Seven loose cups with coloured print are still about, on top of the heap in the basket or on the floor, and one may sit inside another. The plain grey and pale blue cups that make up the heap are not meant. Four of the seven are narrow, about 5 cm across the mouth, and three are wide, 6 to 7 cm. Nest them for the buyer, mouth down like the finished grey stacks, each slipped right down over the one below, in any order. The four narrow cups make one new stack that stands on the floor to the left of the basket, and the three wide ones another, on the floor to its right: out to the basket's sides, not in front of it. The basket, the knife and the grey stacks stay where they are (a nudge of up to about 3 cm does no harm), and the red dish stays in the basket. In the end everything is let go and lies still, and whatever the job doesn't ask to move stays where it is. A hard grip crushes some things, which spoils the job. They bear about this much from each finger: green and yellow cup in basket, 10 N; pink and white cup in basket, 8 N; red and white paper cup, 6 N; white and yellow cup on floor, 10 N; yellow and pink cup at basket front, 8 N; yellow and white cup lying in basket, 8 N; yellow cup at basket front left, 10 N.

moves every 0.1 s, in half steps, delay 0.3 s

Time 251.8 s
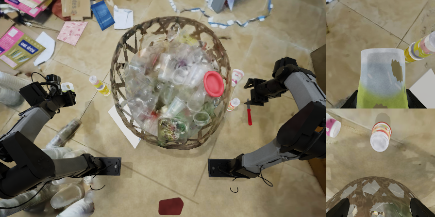C576 R598678312474596511501512401079 L387677317496581559600500508058

R365358513559432518500 L643374514540576473500
R354366510557434516500 L650374526549576479500
R350376506553434516500 L660386527553576478500
R350380500549434515500 L662394527552574476500
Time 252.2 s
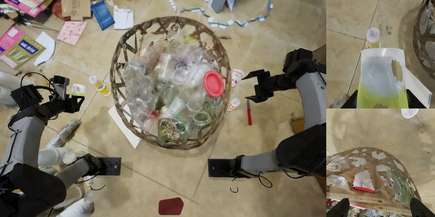C576 R582658313459588524528537412079 L408663311529574561595486472058

R352380498547432515500 L662398521552574470500
R353380494547430515500 L663404509544574465500
R355386494547428515500 L664414501538576465500
R355400492545426515500 L666424498532576468500
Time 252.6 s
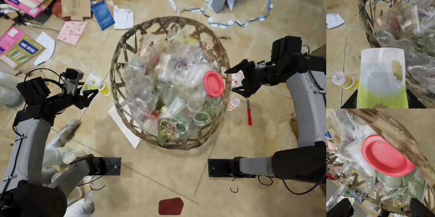C576 R558642315446580524553555436079 L433647315558553562576493435058

R375440495535440514500 L667446504524574474500
R397470495525452512500 L665462511521570481500
R434486497517472511500 L665484515521564488500
R458490501513482509500 L662498517522556492500
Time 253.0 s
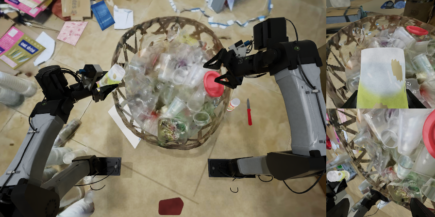C576 R534628314434573518568568474079 L463634317587529540540507409058

R478488498507490508500 L659516513524548496500
R488490495505492508500 L657526511526544498500
R490490495505494508500 L643536508524536500500
R492488495505494508500 L627540509524528500500
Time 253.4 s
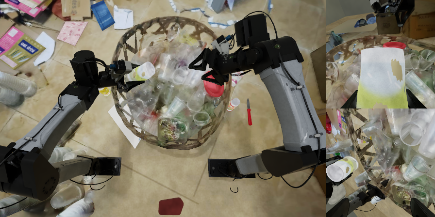C576 R528628315432571516569570482079 L488634318596522518514519403058

R491490493503494508500 L591534510520516501500
R491490493503494508500 L563528512514510501500
R491490493503494508500 L535518514508504501500
R491490493503494508500 L519512517
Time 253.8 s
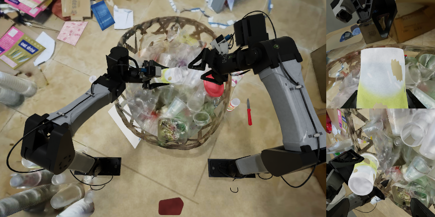C576 R527628315432571517569570483079 L509639317598520502496531405058

R491490493503494508500 L513510515
R491490493503494508500 L511510515
R493492492502494506500 L511510513
R495494492502496504500 L511512513
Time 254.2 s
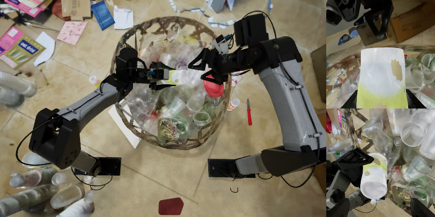C576 R527627315431571517569571483079 L512640317598521502494534406058

R498496494 L511512513
R500498494 L511512513
R500498494 L511512513
R500498494 L511512513
